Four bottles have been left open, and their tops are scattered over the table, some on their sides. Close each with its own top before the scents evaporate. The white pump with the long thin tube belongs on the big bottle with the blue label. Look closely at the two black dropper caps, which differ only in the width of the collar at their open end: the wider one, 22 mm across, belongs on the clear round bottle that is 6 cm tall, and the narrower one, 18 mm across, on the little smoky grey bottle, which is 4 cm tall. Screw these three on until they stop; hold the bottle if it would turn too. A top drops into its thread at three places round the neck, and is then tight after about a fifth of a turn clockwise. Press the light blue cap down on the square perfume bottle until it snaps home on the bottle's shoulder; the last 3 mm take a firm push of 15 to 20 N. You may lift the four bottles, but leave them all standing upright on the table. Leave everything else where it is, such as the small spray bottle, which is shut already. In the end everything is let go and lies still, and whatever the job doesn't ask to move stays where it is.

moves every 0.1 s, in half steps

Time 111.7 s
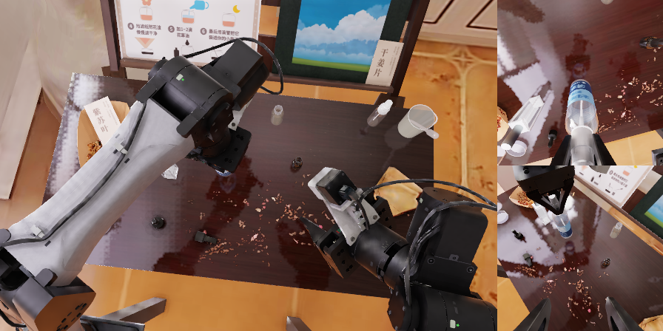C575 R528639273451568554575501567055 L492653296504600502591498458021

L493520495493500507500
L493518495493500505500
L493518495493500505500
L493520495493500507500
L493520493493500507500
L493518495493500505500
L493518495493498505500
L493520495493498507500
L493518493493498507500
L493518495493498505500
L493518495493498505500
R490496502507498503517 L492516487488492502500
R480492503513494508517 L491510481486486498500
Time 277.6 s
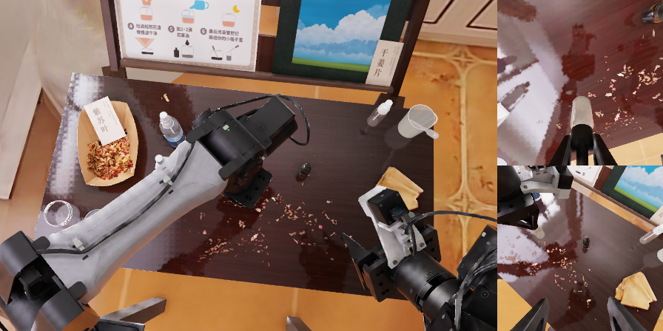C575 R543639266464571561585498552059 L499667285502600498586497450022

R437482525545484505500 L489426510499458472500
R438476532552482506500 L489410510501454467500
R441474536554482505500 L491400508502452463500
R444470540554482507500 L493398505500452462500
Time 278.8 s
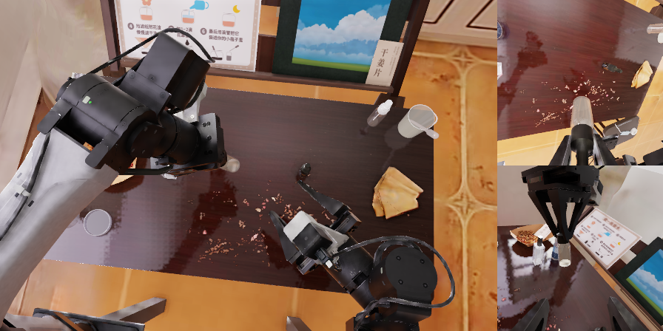C575 R516638276435519574566466567059 L492639291540592504591460510022

R447456525555472513500 L504460501502480475500
R448450519557472511500 L508476499503488481500
R457454511546476511500 L506486501506494487500
R466458502538482508500 L505486507511496490500
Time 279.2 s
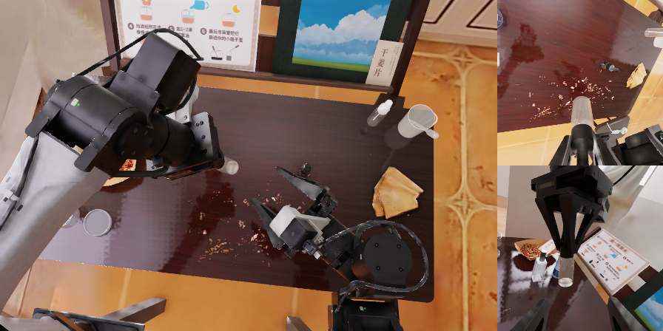C575 R509638281425505566559460570059 L492639290542591503590459516022

R479476493521488507500 L506482511513496490500
R486494490509494505500 L506480511513496490500
R492502491 L508478511513496490500
R493512493495498505500 L508478511513496490500
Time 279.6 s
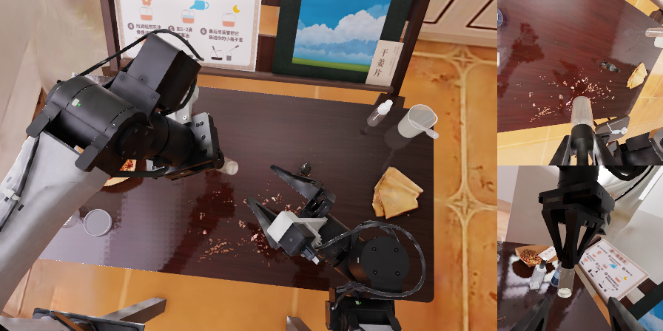C575 R507637280423500564557456569059 L492639290541591503590459517022

R495516495492498503500 L506478511513496490500
R495522495488498504500 L506478511513498490500
R500522498490502502500 L508478511513498490500
R505524503490506502500 L506478511513496490500
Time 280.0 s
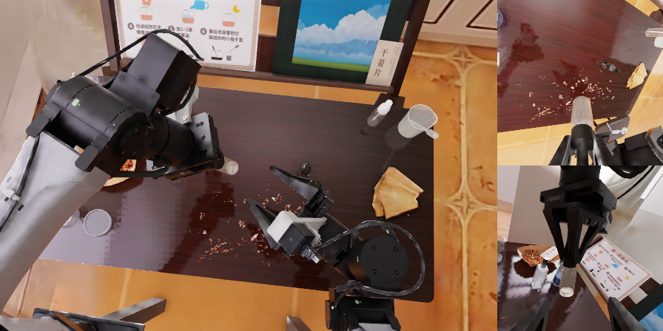C575 R507637280423501563557457570059 L492639290541591503590459517022

R507524505490508502500 L506478511513496490500
R505524505490508502500 L508478511513496490500
R505522503490506502500 L506478511513496490500
R505520503492506501500 L506478511513498490500
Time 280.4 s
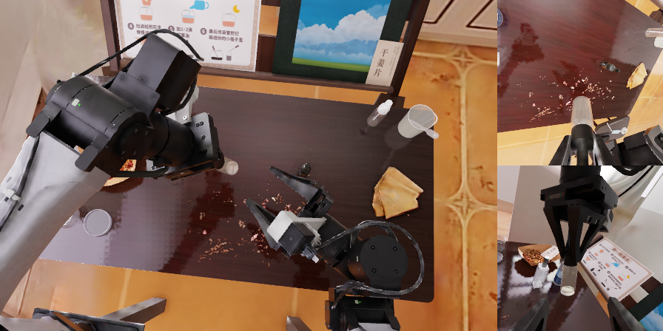C575 R507638280423501563557458571059 L492639290541591503590459517022

R505518503492506501500 L508478511513498490500
R503518504492506501500 L508478511513496490500
R503518504492506501500 L506478511513496490500
R505518503492506501500 L506478511513496490500
R505518503492506501500 L506478511513498490500
R505518503492506501500 L508478511513496490500
R503518504492506501500 L506478511513496490500
R505518503492506501500 L508478511513496490500
R505518503492506501500 L506478511513498490500
R505518503492506501500 L506478511513498490500
R503518504492506501500 L508478511513496490500
R503518504492506501500 L511466516518496485500
R505516503492506501500 L513456520525494480500
R505514503494506501500 L513456520525494482500
R505514503494506501500 L511458516521494482500
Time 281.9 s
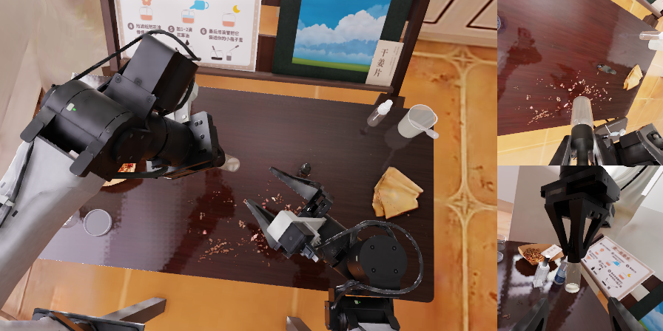C575 R507639280423502564557459571059 L492637291544590506588456516022

R505512503494506501500 L508470513514496488500
R505512503494506501500 L506482509509498492500
R505512503494506501500 L503488506507498495500
R505510503496506501500 L503494504504498497500
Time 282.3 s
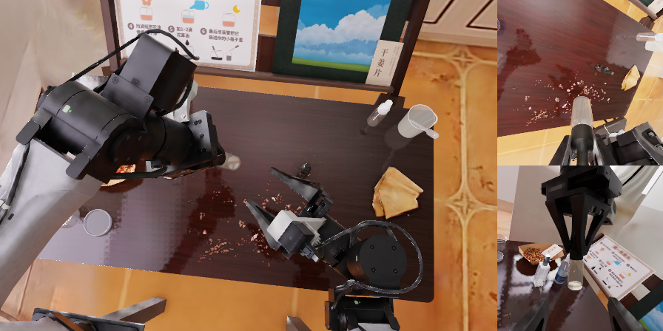C575 R507639280423502564557459571059 L492637291544589507588455516022

R505510503496506501500 L503494504
R505510503496506501500 L503494504
R505510503496506501500 L503494506
R503510504496506501500 L503494506
R503508504 L503494506
R501502504 L503494506
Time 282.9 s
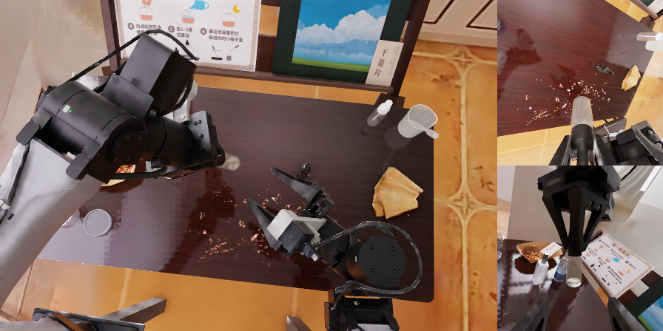C575 R508640280424503565559460570059 L492637291544590507588455516022

L501494506
L501494506
L503494506
L503494506
L503494506
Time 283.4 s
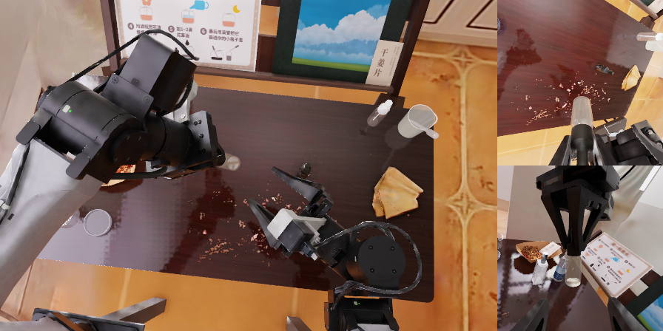C575 R508640281425503566559460570059 L492637291544590507588455516022

L503494506
L503494506
L503494506
R497488517502504502500 L503494506
R495476533509506503500 L503494506
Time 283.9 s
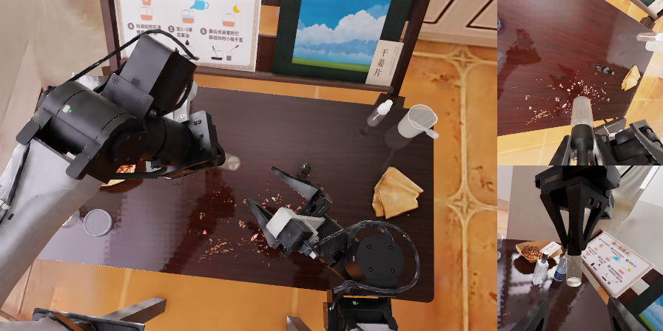C575 R507641281425504566560462571059 L492637291544589507588455516022

R479478546509506503500 L503494506
R467472556514506502500 L503494504
R455466558518506501500 L500496502
R459464557521506503500
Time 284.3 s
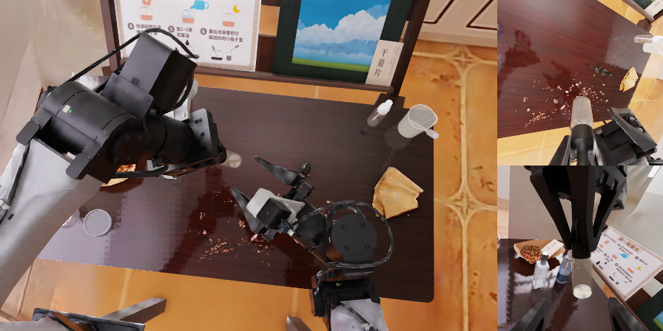C575 R500645287425507565559465572059 L493637292545589508588454516022

R476460549523508502500
R483456543523508502500 L498496498
R484454539523506504500 L500496498
R480454536521504505500 L500496498
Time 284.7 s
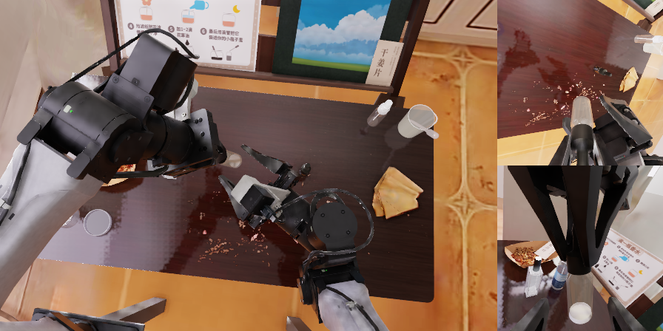C575 R496646292426507567561464571059 L493637292545589508588454516022

R486462525517502503500 L500496498
R492466513516500501500 L498496498
R495470509514498502500 L498496498
R493474505514496502500 L498496498
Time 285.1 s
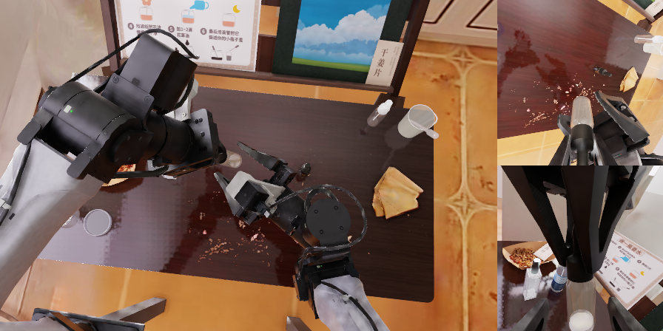C575 R495647293426507567561464571059 L493637292545589508588454516022

R490478504512496502500 L499494496
R490480502512496502500 L499494496
R492476501514496502500 L498496498
R496474503514496502500
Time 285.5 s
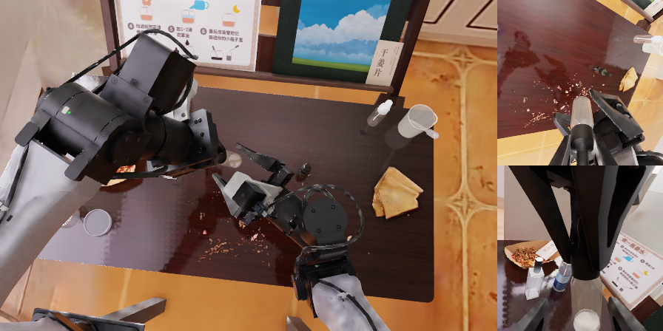C575 R494648293425508566560465572059 L493637291545589509587454516022

R496474503514498502500
R498474502514498502500
R499474504512498502500
R498474502512498502500
R499474504512498502500
R499474504512498502500
R498474502512498502500
R499474504512498502500
R499474504512498502500
R498474502512498502500
R499474504512498502500
R497462505518496501500
R497448507525496502500
R497448507525496502500
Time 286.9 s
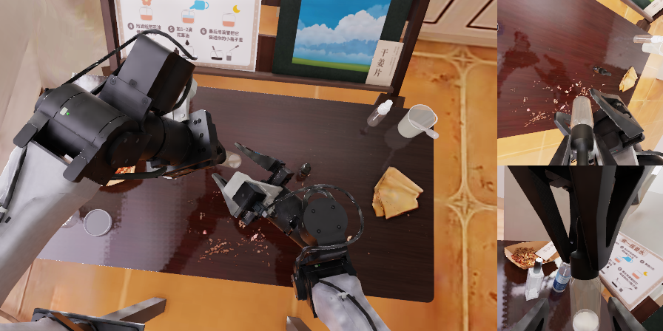C575 R494647293425507566560464571059 L492636291545589509587454516022

R497450507525496502500
R497458505521496503500
R497466505516496501500
R499474504512498500500
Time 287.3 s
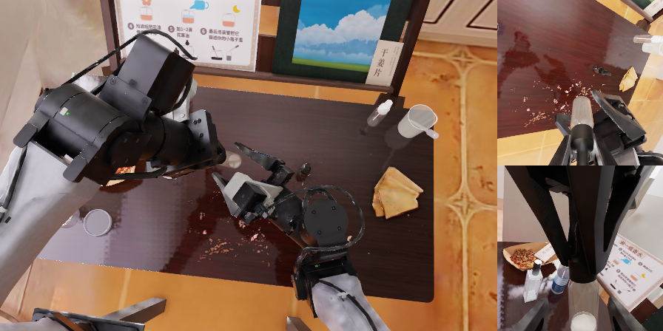C575 R494646293425506566560463571059 L492636291545589509587454516022

R498482502508498501500
R498482502508498501500
R498482502508498501500
R498482502508498501500
R498482502508498501500
R498482502508498501500
R498482502508498501500
R498484502508498501500
R498484502508498501500
R498484502508498501500
R498486502506498499500
R498488502506498499500
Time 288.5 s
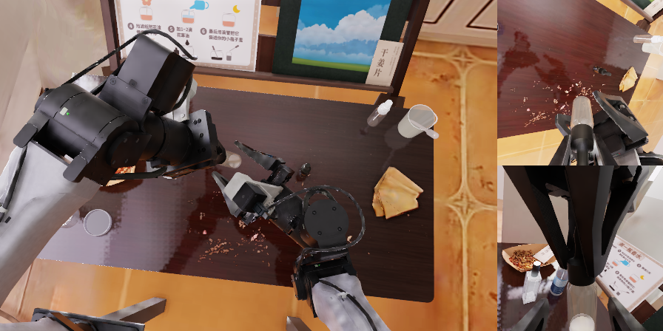C575 R494646293425505566560462570059 L492636291545589509587454516022

R498490502
R498492500
R498492500
R498492500
R498492500
R498492500
R500492502
R500494500
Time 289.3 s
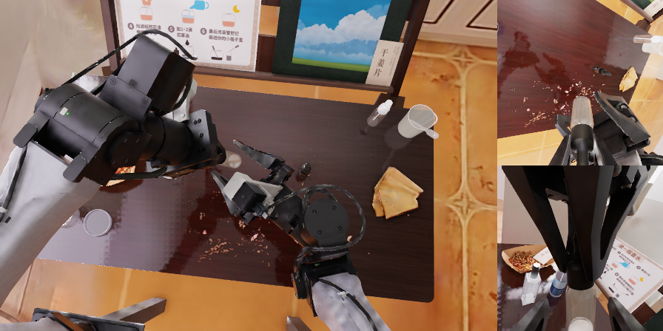C575 R493645293425504566560462570059 L492636291545589509587454516022

R500496500
hold
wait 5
R500498500502500500494
R500498500500500500494
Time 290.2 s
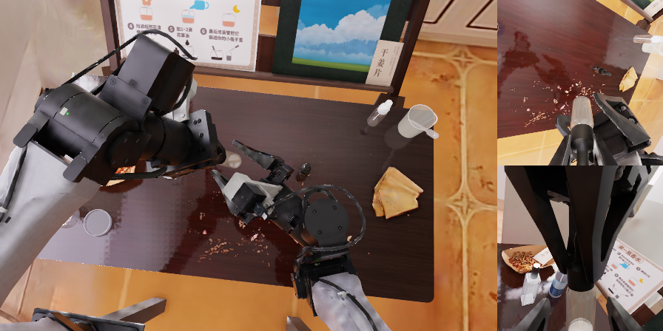C575 R493645293425504566559461570055 L492636291545589509587454516022

R500498500500500500488
R500498500500500502488
R500498500500500502488
R500500500500500500488
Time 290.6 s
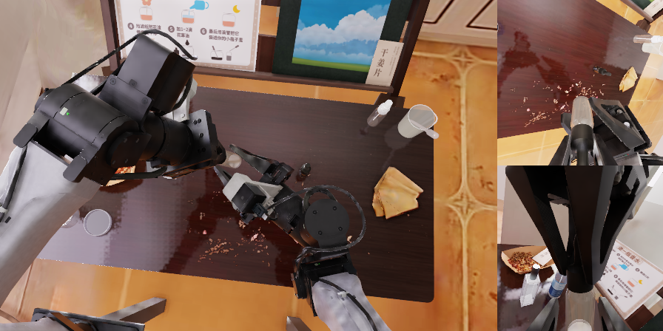C575 R493644293425503566559460570038 L492636291545589509587454516022

R500502500498500500488
R500502500498500500488
R500502500498500500488
R500502500498500500488
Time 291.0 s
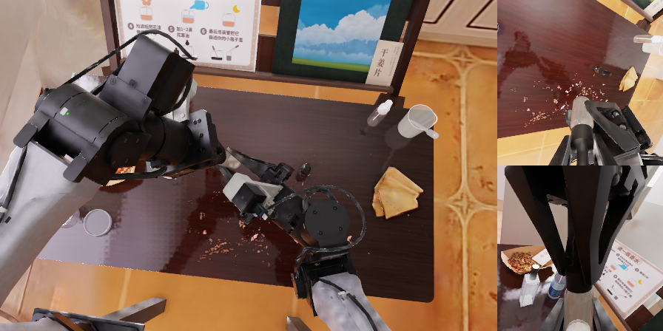C575 R493644293425503566560460570025 L492636291545589509587454516022

R500502500498500500488
R500502500498500500494
R500502500498500500494
R500504500498500500494 L502498500519538505500
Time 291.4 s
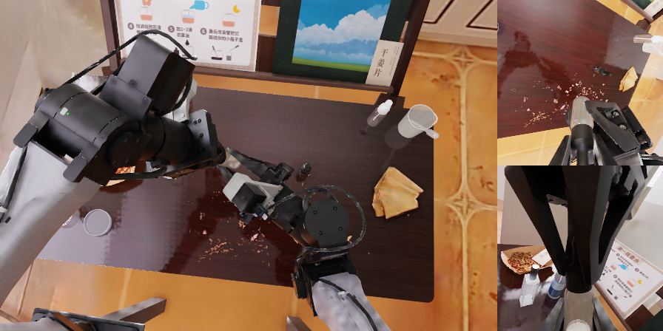C575 R493644293425503566560460570025 L492636291545589509588454514022

R500502500498500500504 L500500500540576510500
L500500500557608513500
L500500500565626516500
L502500500570634517500
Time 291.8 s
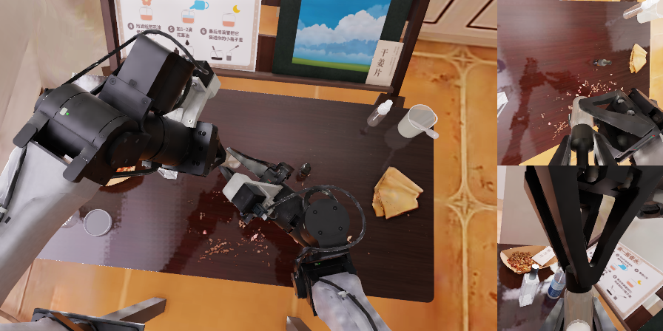C575 R493644293425503566559460570025 L492636291545589509585460467022

L500500500574642518500
L500500500576646520500
L500500500578650520500
R500504498 L500500500559612515500
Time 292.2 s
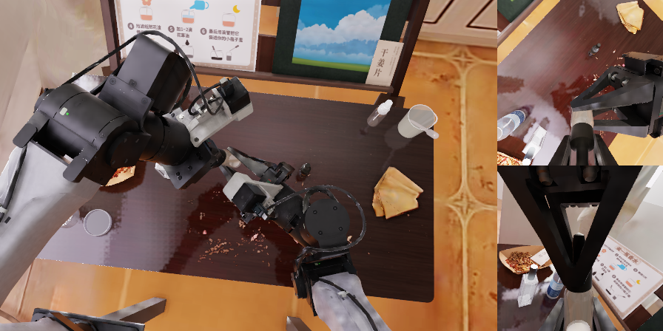C575 R494644293425503566560460569025 L492637291544589510549485414023

R500504498 L502500500538576510500
R500504498 L502500500521544507500
R497504496 L502498500513528504500
R497504496496498501529 L502498500509520503500
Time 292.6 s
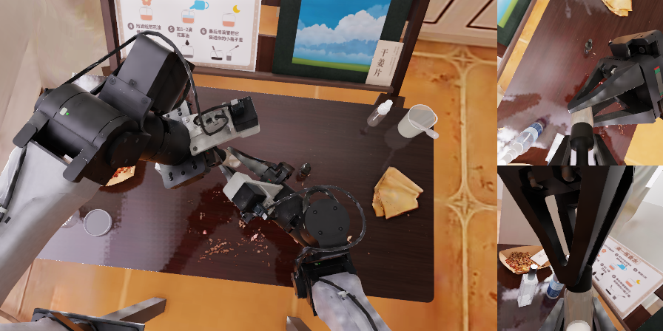C575 R494644293425503566560460569031 L491637291544589510530496405022

R497504496498498500529 L502498500506514501500
R500504498498500500517 L502498500502510502500
R500504500
R502504500
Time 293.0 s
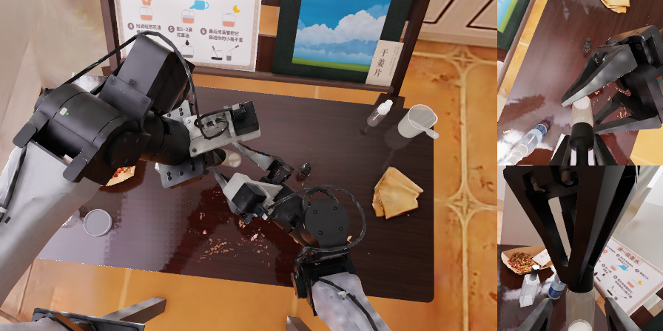C575 R493644293425503566559460570053 L491637291544589511526499403022

R502504500
R502504500
R502504500
R502504500
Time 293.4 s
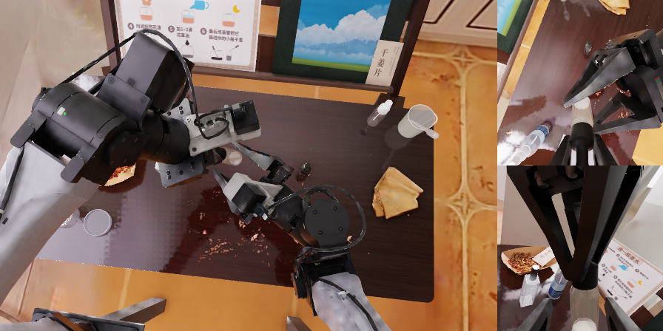C575 R493644293425503566559460570053 L492636292545589512525500403022

R502504500 L501506496
R502504500 L499510494
R502504500 L499510494
R502504500 L501510496
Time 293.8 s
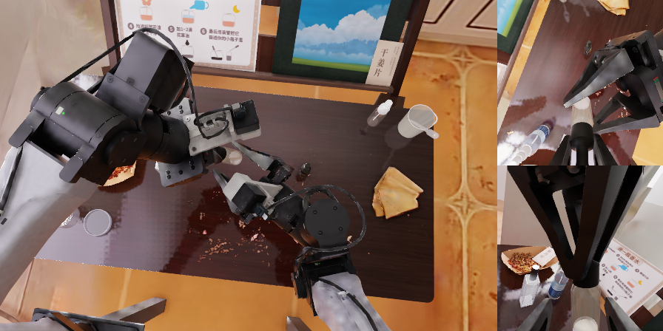C575 R493644293425503566559460570053 L492635292545589511525500403022

R502504500 L501510496
R502504500 L501510496
R502504500 L501508496
R502504500 L501508496
R502504500 L501508496
L501508496
R510504484498498500500 L501508496
R519504470496494499500 L502508498
R541500453496496501500 L502506498
R555488440 L502506498
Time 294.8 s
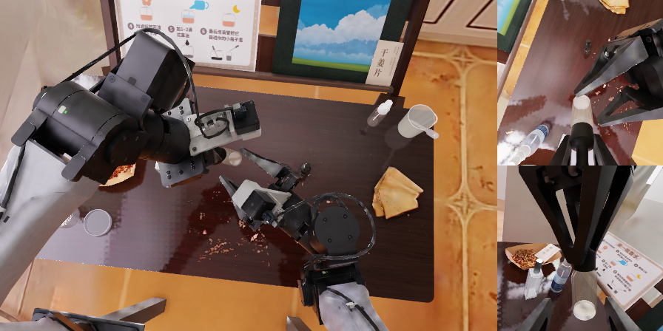C575 R498644289425504567560461570053 L492636292544589511525500403022

R551490441500494500500 L502504498
R551492441493496497500 L499512496496494503500
R553496443487500494500 L497518496495490507500
R537506453485500494500 L497518496495490507500
